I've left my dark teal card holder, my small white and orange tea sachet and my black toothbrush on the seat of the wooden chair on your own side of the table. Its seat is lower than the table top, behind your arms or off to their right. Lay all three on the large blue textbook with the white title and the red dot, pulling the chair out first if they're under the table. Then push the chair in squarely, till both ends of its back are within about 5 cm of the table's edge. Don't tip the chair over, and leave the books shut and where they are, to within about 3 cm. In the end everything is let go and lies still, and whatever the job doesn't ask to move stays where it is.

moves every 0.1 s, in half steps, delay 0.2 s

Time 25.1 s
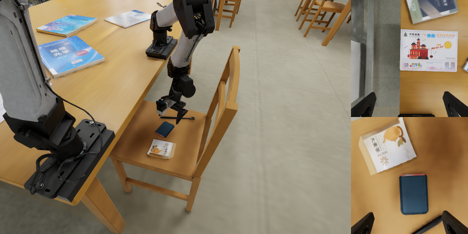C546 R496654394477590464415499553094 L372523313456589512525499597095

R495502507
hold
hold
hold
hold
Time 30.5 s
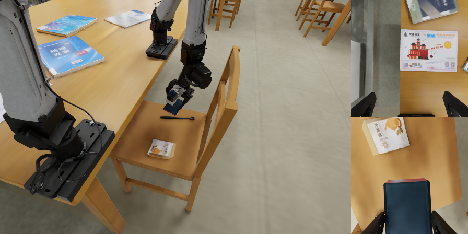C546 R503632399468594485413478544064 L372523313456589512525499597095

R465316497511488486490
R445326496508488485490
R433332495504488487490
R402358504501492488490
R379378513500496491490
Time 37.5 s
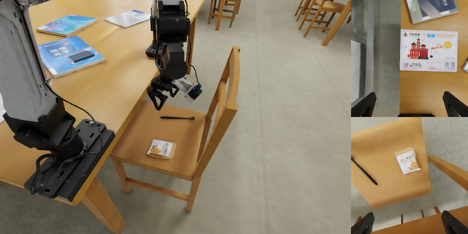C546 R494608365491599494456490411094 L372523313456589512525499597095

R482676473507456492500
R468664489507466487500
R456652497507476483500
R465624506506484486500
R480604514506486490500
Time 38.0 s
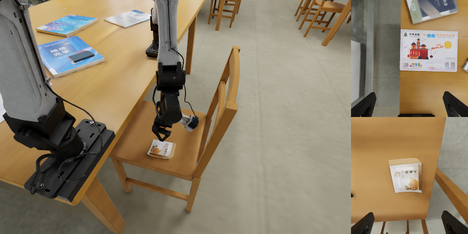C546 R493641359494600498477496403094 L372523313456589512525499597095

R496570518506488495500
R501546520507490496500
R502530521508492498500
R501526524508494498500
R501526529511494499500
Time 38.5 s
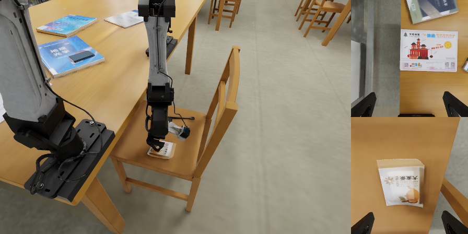C546 R489653357499600497481497402094 L372523313456589512525499597095

R500528531511494499500
R499526530512496501500
R499518525509496500500
R500506513
R500498504
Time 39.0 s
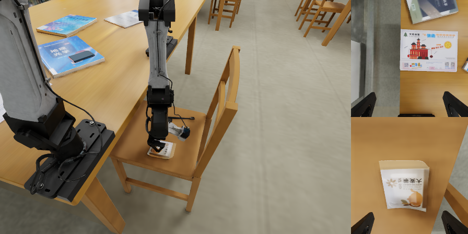C546 R489656359500600499483499401094 L372523313456589512525499597095

hold
hold
hold
hold
hold
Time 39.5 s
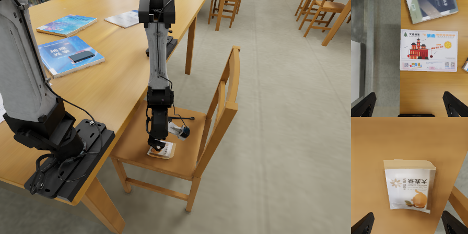C546 R489657361500600501484501401094 L372523313456589512525499597095

hold
R499516494
R500534491498502501500
R499546494
R499554503
R497546508
R498536501
R500520496
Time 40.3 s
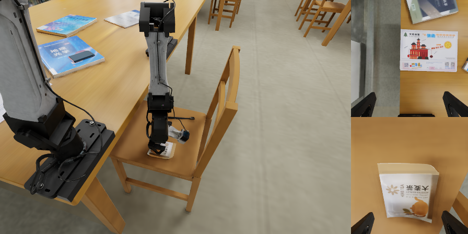C546 R489663360500600502484502401094 L372523313456589512525499597095

R498512492
R499508494
R500508496
R499508498
R499508498
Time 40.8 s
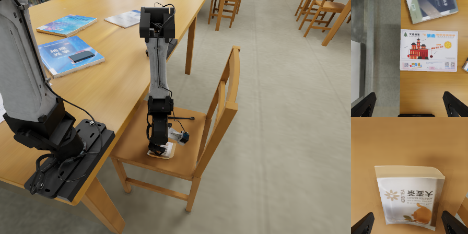C546 R489665360500600502484502401094 L372523313456589512525499597095

R499508498
R498506501
R498504501
hold
hold
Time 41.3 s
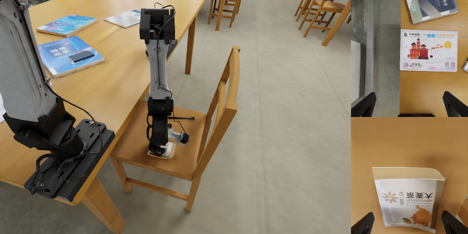C546 R489666360500600501484501401094 L372523313456589512525499597095

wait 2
R498512501
R497524499
R499530498
R497528499
R499514498
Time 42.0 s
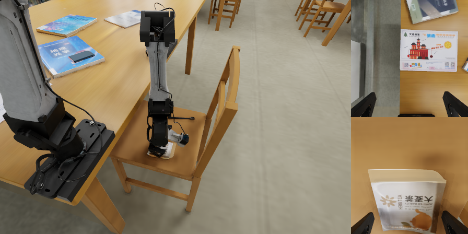C546 R489668360500600501484501401094 L372523313456589512525499597095

R499504494
R498500496
hold
hold
hold
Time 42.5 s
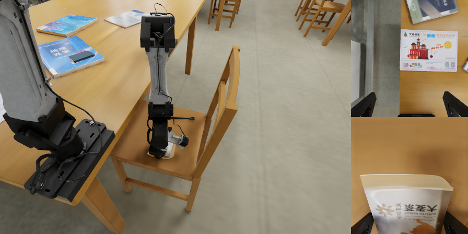C546 R489671360500600500484500401094 L372523313456589512525499597095

R498500501501502502477
R498500501501502502477
R498500501500502500487
R498500501502500499488
R500500500502500499488
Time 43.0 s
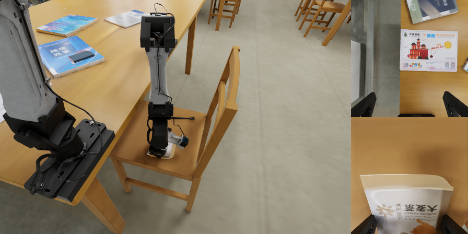C546 R489671360500600500483500401084 L372523313456589512525499597095

R500500500502500499488
hold
hold
R500500504
hold
hold
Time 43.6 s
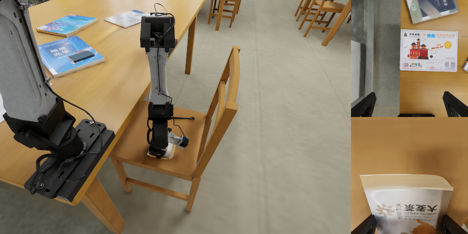C546 R489671359500600500483500401084 L372523313456589512525499597095

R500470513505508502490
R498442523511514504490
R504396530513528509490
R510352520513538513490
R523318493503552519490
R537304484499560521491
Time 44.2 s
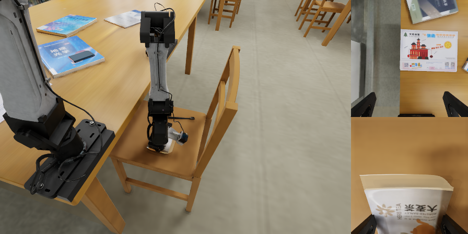C546 R488666367498600510475509404082 L372523313456589512525499597095

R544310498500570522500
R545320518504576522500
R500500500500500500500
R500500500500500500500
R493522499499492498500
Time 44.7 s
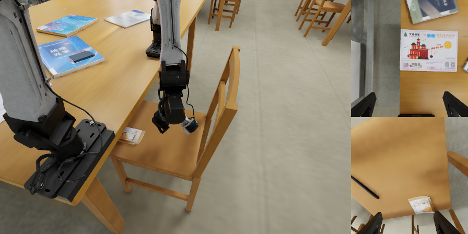C546 R496634364492599510445504417072 L372523313456589512525499597095

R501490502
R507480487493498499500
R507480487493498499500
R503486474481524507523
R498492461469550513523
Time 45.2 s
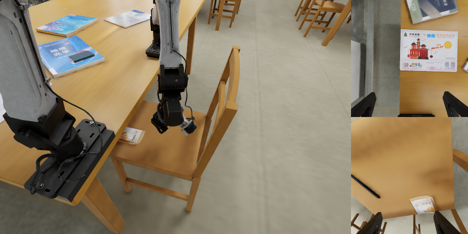C546 R494637365492599513445506417072 L372523313456589512525499597095

R491502460460572518513
R487508460455584522500
R483510466453590523500
R482512464451594522500
R479514468449596523500
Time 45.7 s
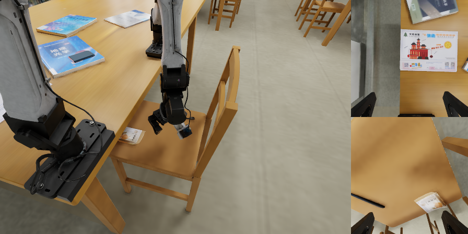C546 R493640365486599504422492438094 L372523313456589512525499597095

R476518474449596523500
R475524481449596523500
R471534492452594524500
R470540502452594524500
R467538505452592524500
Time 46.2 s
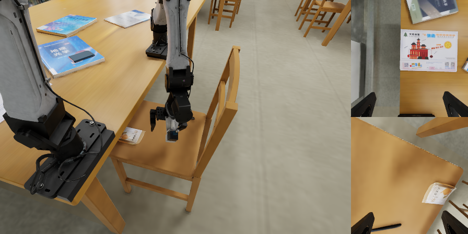C546 R491642364471595491405471491094 L372523313456589512525499597095

R465534506450590525500
R464530504450588525500
R467528501447584524500
R468526498447580524500
R467522501449576523500
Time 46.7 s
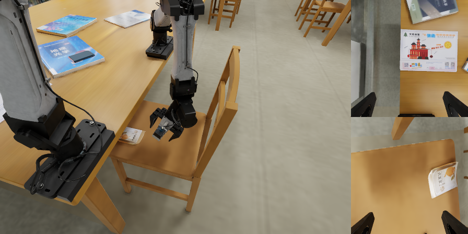C546 R488649368454588489419464546094 L372523313456589512525499597095

R466522504452572524500
R464520509456566524500
R463520512458562523500
R463520516461558524500
R462518519463556525500
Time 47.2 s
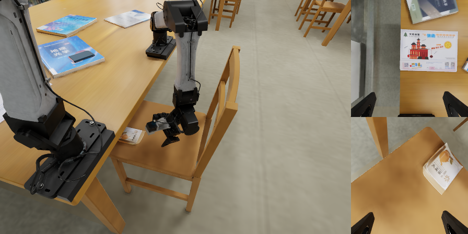C546 R485655368442581490451475584094 L372523313456589512525499597095

R462518517465552524500
R462514517467548523500
R457518517472542521500
R454522516475538521500
R440520523485532519500
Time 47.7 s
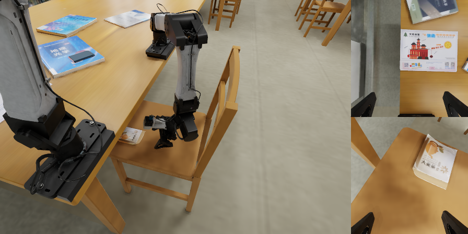C546 R483660369434575494482492598094 L372523313456589512525499597095

R425518533493530517500
R419508538498528514500
R421506535500526513500
R430504535502522513500
R437506536504520513500
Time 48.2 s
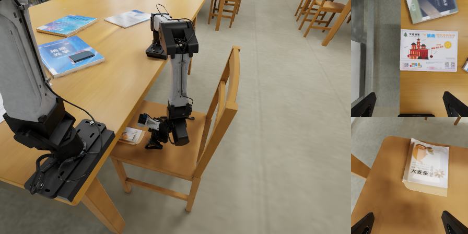C546 R474663371431572502503501600094 L372523313456589512525499597095

R444506535506518513500
R449506532506516513500
R456504529505512511500
R461502524505510511500
R470502521505506511500
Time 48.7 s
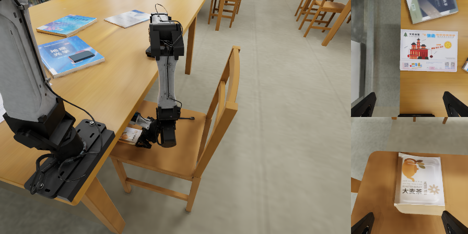C546 R466664374431572511517501599094 L372523313456589512525499597095

R479502520505502511500
R482502518505500511500
R483502520505500511500
R485502519507500510500
R485502519505500511500
R486502516504500509500
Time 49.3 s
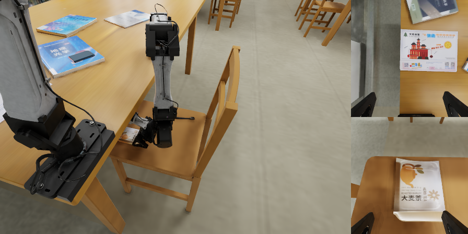C546 R463664374432572513520501598094 L372523313456589512525499597095

R487500511504500507500
R491498504
R496498502
hold
hold
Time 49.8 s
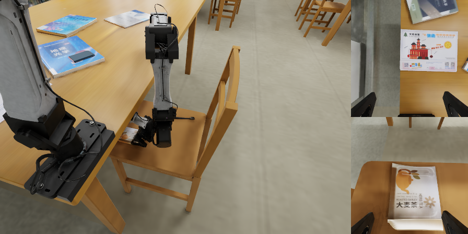C546 R461664376429568515520500598094 L372523313456589512525499597095

hold
R496506504502502499500
R488510513504502500500
R482514518505504502500
R478514522508504503500
R485508514505502502500
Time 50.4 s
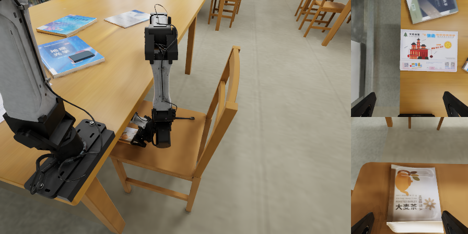C546 R460665377428568516521499598094 L372523313456589512525499597095

R492502506
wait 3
R497508499
R497516499
R496522500
R496524500
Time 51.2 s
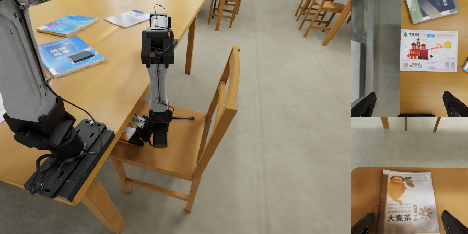C546 R458667380428567519523497597094 L372523313456589512525499597095

R496516497
R497510495
R500504491
R500502491
R498502492
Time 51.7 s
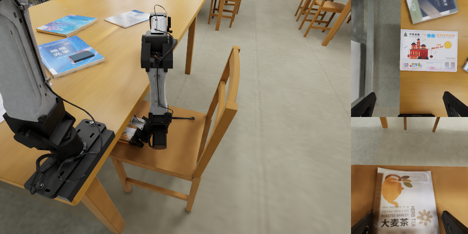C546 R457670381428566520523496597094 L372523313456589512525499597095

R500502491
R501502493
R500502496
hold
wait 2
R500500500500500500495
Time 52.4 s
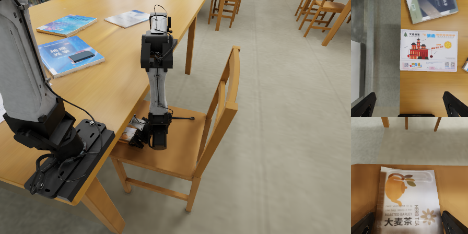C546 R457670380428567519522497597094 L372523313456589512525499597095

R499500503500500500495
R499500503500500500490
R499500503500500500490
R499500503501500502490
R499500503501500502490
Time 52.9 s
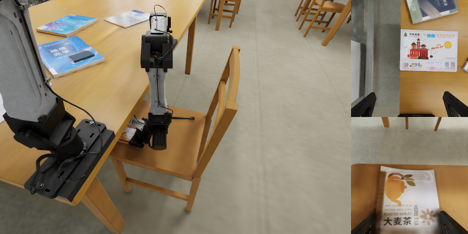C546 R457670379428567518522497598085 L372523313456589512525499597095

R502502504502500499490
R502502504502500499495
R502502504502500499495
R502502504500500500495
R502502504500500500505
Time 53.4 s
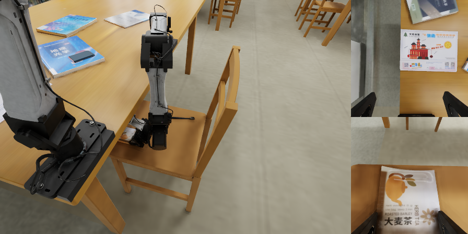C546 R457670379427566518522497598081 L372523313456589512525499597095

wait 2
R510494497500496500507
R517488494500492500500
R534484488499484498500
R550478475497478499500
R571474462496472497500
R583472447495466494500
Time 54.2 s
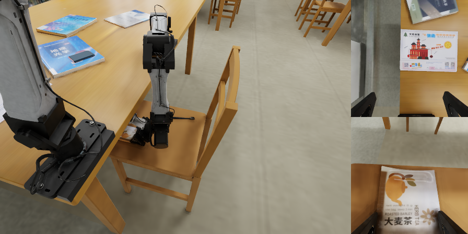C546 R458670382425564517518495598081 L372523313456589512525499597095

R588470438492466493500
R586468435491466491500
R577466435489472492500
R570466438489476492500
R549470446489486492500
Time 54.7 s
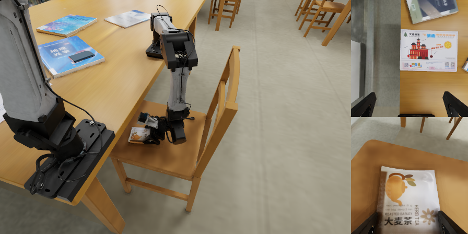C546 R471668380423564502496492600081 L372523313456589512525499597095

R533474454489492492500
R521476461490496494500
R517476462490498494500
R519476462490498494500
R519476462490498494500
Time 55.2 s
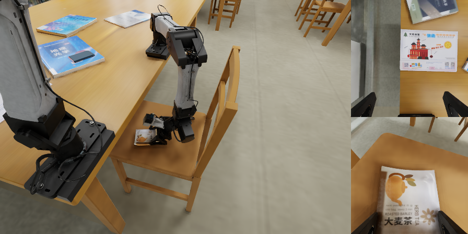C546 R477667378424564496488492599081 L372523313456589512525499597095

R516480465490500494500
R511486477493500495500
R504498491
R501504502
R500504504
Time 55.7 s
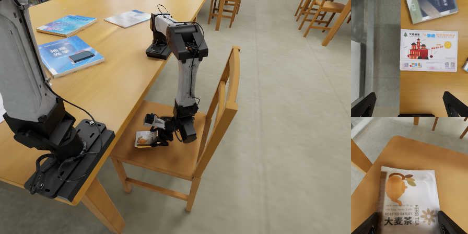C546 R479664373425566492487498599081 L372523313456589512525499597095

R498504505
R498502505
R498502505
R498502505
R499502503
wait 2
R527494482504488489500
R555486462505474479500
R571472449507456470500
